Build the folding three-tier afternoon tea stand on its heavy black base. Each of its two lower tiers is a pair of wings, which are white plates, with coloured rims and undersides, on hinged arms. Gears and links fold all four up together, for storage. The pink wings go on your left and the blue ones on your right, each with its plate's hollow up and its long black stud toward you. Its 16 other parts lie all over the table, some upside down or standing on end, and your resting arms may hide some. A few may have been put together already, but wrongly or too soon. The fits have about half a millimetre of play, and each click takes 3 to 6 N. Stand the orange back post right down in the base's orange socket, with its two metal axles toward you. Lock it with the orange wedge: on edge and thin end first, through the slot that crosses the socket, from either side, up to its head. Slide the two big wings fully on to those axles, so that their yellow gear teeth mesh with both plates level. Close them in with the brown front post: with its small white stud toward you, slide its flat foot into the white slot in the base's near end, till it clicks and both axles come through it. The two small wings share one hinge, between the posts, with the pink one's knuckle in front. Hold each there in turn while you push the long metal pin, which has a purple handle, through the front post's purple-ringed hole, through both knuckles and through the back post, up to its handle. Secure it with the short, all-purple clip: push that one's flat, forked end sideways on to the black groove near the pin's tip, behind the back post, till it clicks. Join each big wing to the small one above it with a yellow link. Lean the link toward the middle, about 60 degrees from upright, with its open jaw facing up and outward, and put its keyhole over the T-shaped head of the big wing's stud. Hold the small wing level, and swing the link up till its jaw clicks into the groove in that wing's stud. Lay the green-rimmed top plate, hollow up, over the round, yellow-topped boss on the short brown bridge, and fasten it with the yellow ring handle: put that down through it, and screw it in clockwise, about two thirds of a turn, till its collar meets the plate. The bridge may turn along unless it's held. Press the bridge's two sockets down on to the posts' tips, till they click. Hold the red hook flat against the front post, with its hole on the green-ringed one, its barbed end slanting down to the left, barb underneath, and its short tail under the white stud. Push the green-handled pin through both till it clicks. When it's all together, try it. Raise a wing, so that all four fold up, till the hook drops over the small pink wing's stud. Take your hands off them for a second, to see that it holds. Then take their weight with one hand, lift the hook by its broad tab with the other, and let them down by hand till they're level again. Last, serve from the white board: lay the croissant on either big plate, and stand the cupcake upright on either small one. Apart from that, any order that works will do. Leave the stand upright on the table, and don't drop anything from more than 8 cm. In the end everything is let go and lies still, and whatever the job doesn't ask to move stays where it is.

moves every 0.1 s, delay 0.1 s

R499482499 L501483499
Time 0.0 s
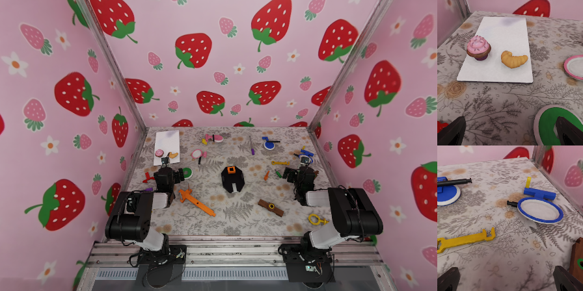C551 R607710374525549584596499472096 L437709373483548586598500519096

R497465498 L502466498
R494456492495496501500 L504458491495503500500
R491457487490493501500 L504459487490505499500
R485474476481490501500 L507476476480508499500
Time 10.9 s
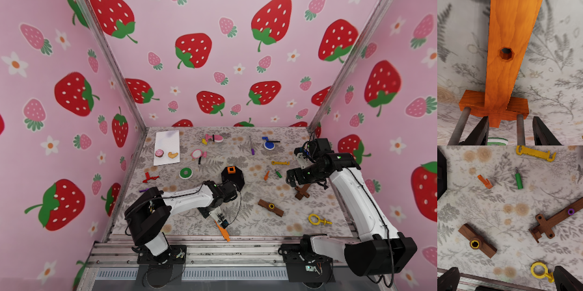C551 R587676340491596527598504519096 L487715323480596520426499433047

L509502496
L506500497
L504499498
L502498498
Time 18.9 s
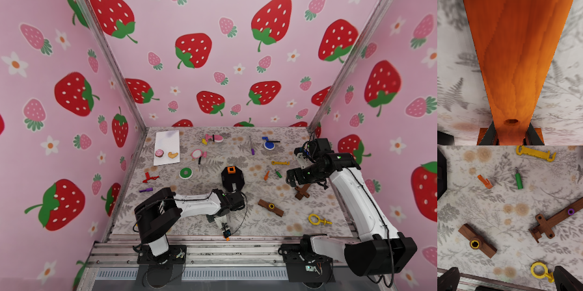C551 R587676340491596527598504519096 L496720321485595527412499453024

L505473513505486484490
L508476515506484481490
L511478516506483480490
L515478517507482478490
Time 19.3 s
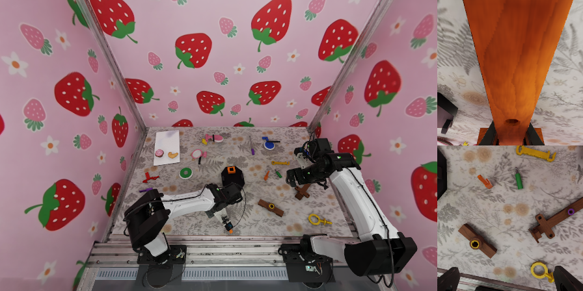C551 R587676340491596527598504519096 L496713325491595530420511442024

L516478519508482476490
L517477520508482475490
L517478520509481475490
L516479519508481476490
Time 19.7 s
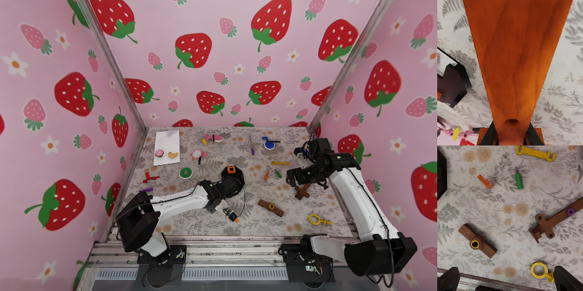C551 R587676340491596527598504519096 L498707330503594535435528429024

L516481519508482476490
L515480520508481476490
L516479521509481475490
L517478521510481474490
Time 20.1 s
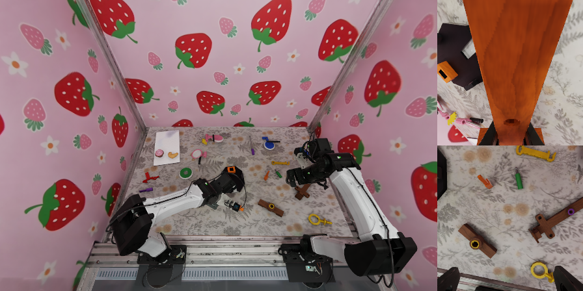C551 R587676340491596527598504519096 L500703335511590542456542421024

L517478522510481474490
L516477523511481474490
L517476525511480473490
L516476526512480473490
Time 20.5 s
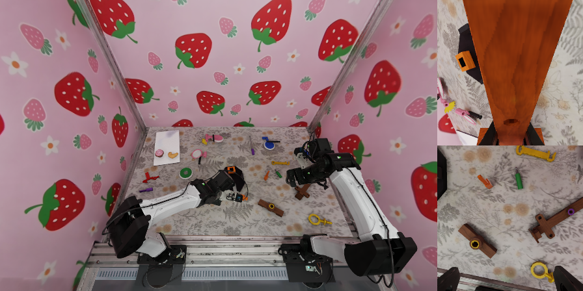C551 R587676340491596527598504519096 L503700340519585549480552417024

L515475527513479473490
L514473528513479474490
L515472527514479473490
L516472527514479473490
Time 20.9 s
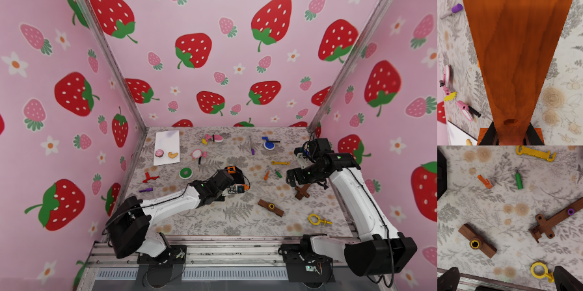C551 R587676340491596527598504519096 L506698345524578558506559419024

L515475526514479473490
L515477526513479474490
L514480527513479474490
L513480526513479474490
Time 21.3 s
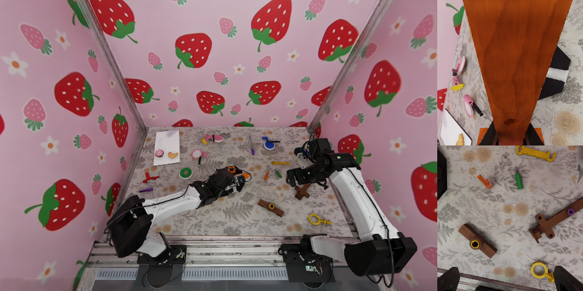C551 R587676340491596527598504519096 L508694351525568569533561428024

L513480525513479474490
L513478525513478473490
L513478524514478473490
L513477524514478473490
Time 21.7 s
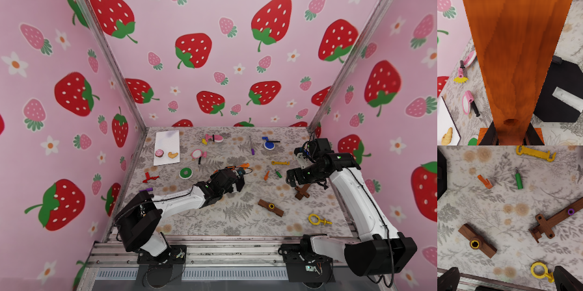C551 R587676340491596527598504519096 L510694357521560577556557440024

L513475524515478472490
L514472525515478471490
L515469526516478470490
L515468526517478470490
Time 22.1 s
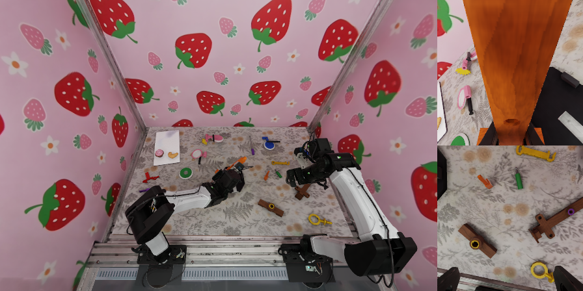C551 R587676340491596527598504519096 L512696362514552584576549457024

L514469525517478471490
L512472523516478471490
L511473522516478471490
L510474521515478471490
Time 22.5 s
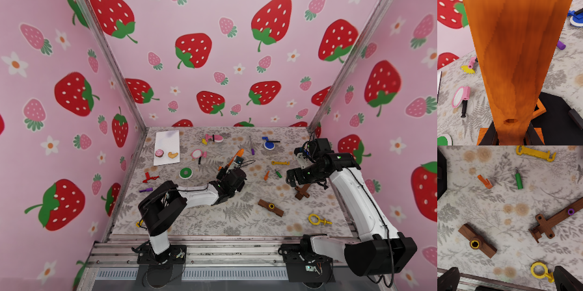C551 R587676340491596527598504519096 L515694369506543590590536477024

L509475521515478472490
L509477520515478472490
L507482516514480475490
L506487512512482478490
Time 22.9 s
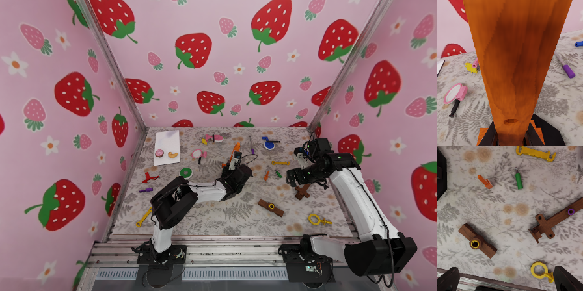C551 R587676340491596527598504519096 L518693376496535594598518498024

L504487507511487483490
L503489504509491488490
L501491501508494492490
L503493500507496493490
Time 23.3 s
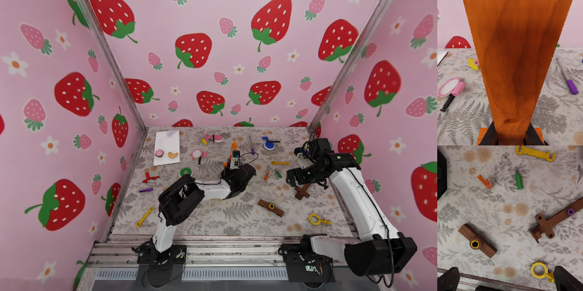C551 R587676340491596527598504519096 L518694378489532594599507509024

L504494500507497494490
L504495500507498494490
L504495499506498495490
L503495499506498495490
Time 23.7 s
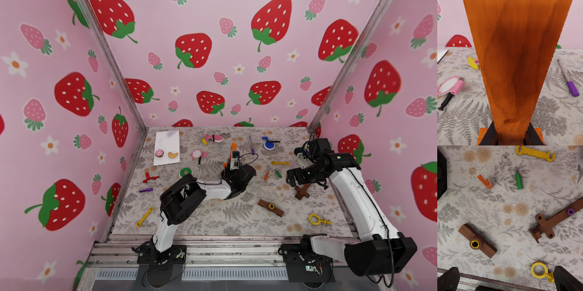C551 R587676340491596527598504519096 L519695379488531594599505511024

L502495498505498496490
L502495498505498497490
L502495498505499497490
L502494498505499497490
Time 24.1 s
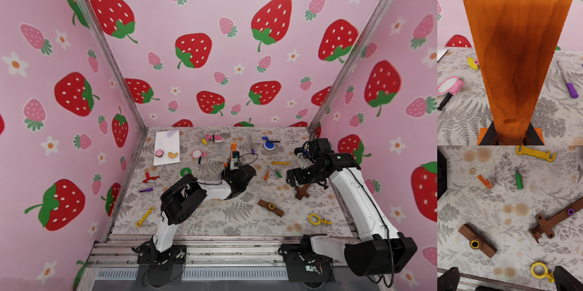C551 R587676340491596527598504519096 L519695379488530595599503511024

L501495498504499497490
L501495499503499498490
L500496500
L499498500
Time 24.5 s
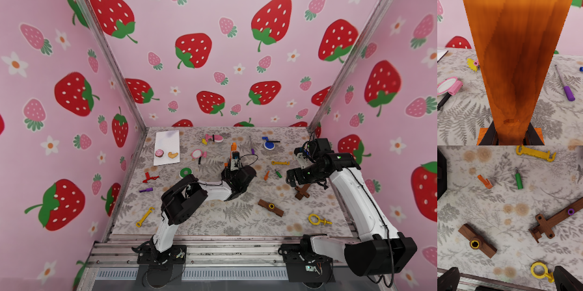C551 R587676340491596527598504519096 L520694378488527595599500512024

hold
hold
hold
hold
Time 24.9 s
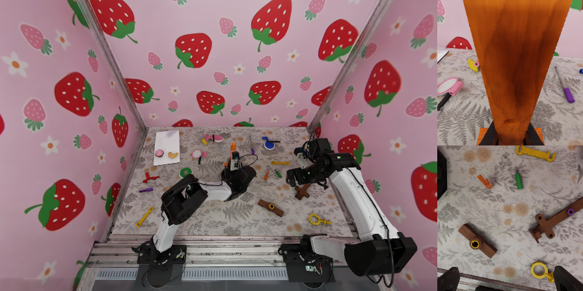C551 R587676340491596527598504519096 L519694378488526596599500513024

L499502501
L497504502
L498505502
L498505502
L500504502
L500505502
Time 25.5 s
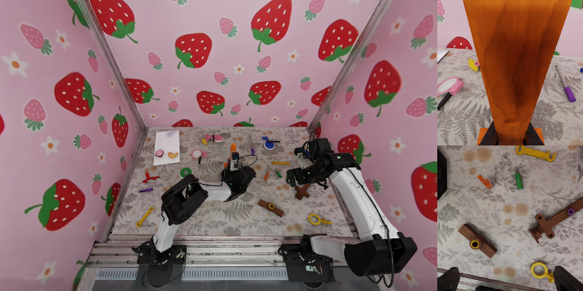C551 R587676340491596527598504519096 L519694378488526596599500513024

L500504502
L500504502
L500503502
L500503501
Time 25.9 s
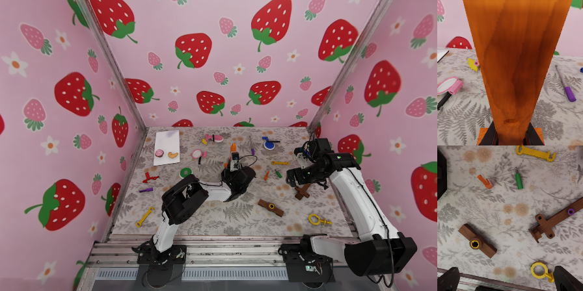C551 R587676340491596527598504519096 L519695378488526596599500513024

L500503501
L500504501
L502505499
L503506498499502499490
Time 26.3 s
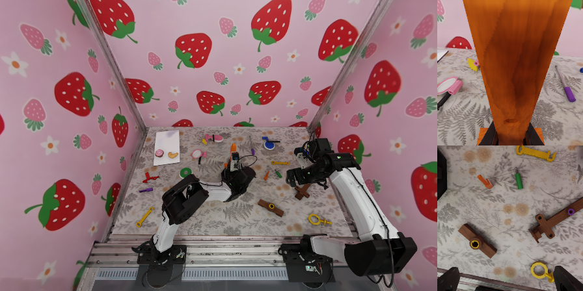C551 R587676340491596527598504519096 L519695378488526596599500513024

L502506498
L502505498
L502505498
L502505498
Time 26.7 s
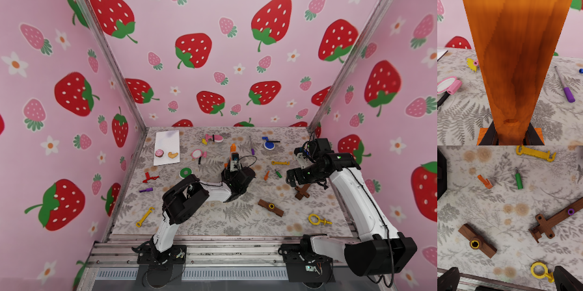C551 R587676340491596527598504519096 L519695378488525596599499512024

L502505498
L502505499
L501505499
L501505499
L501505499
L501505498
L500504499
L500504499
L500504499
L500504499
L500504499
L500504499
hold
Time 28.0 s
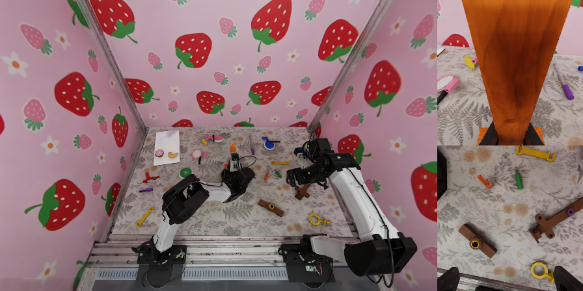C551 R587676340491596527598504519096 L519697378490527596599498511024

L499498499
L499498499
L499498500
L499498500
L499498500
L500498499
L500498500
L499498500
L499498500
L499501500
L499504500
L500508500
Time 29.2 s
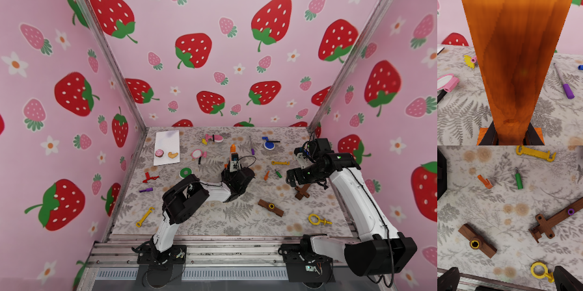C551 R587676340491596527598504519096 L519697378490527596599498511024

L500510500
L500512500
L499510500
L499507500
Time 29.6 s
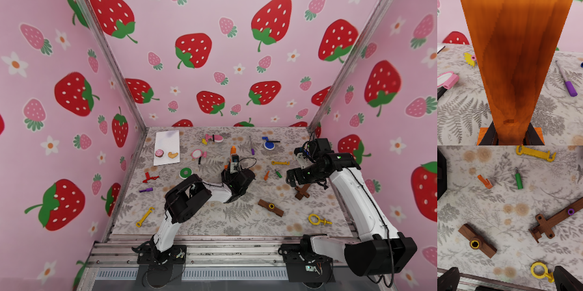C551 R587676340491596527598504519096 L520700378489527596599500512024

L499507500
L499508500
L498508500
L498506500
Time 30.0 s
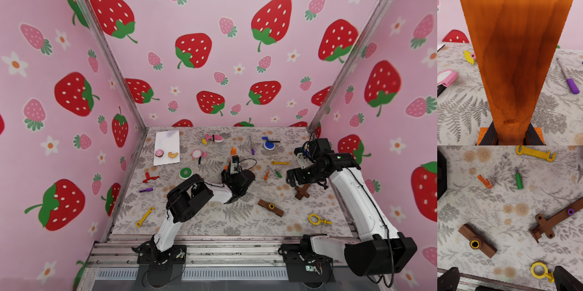C551 R587676340491596527598504519096 L520702378488527596599500512024

L499504500
L499504501
L499504501
L499504501
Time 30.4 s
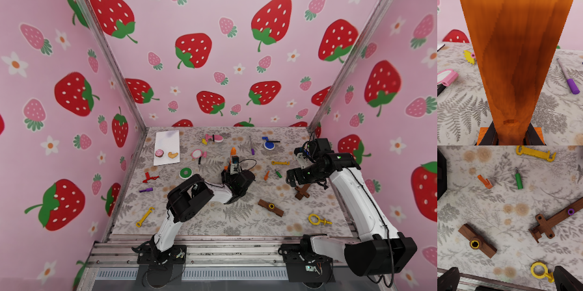C551 R587676340491596527598504519096 L520702378488527596599500512024

L499504501
L499504501
L499504501
L499504501
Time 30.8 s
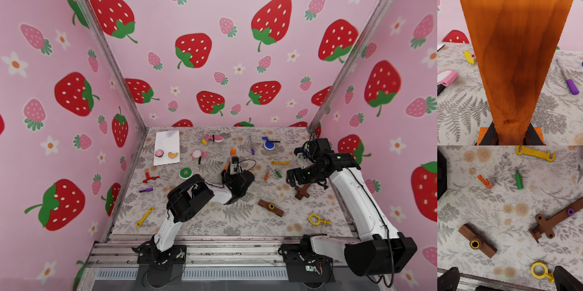C551 R587676340491596527598504519096 L520702378489526596599499512024

L500504501
L500504500
L501504500
L501504500
R501500507503495501500 L500503500499500501523
R501499514506490502500 L498502500500500501523
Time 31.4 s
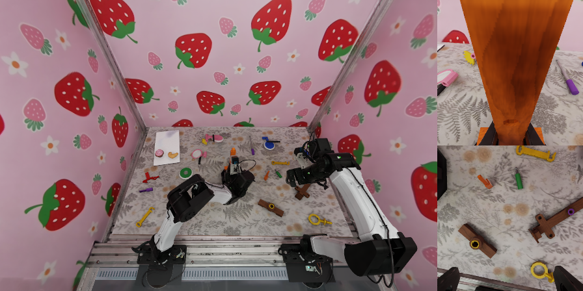C551 R587676340491596527598503520096 L520702378489526596599499512025

R499499521509486503500 L498501500500499501520
R497500525511483504500 L499489502502499498500
R495500527512481504500 L503478494504499496500
R494500527512480504500 L505475485504499496500
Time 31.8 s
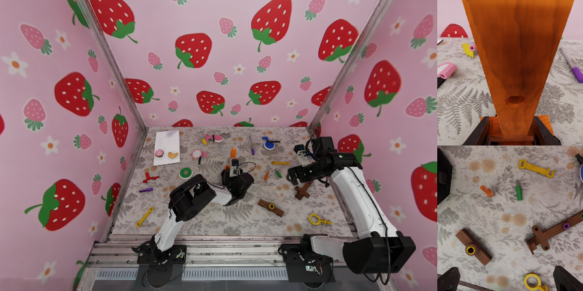C551 R588675345487593533595503530096 L519707377489529595599503510046

R494500520509484504500 L509474479503501497500
R494500512506489503500 L513473474502504498500
R494501506503493503500 L521473476501509498500
R495502503502496502500 L527474481500514497500
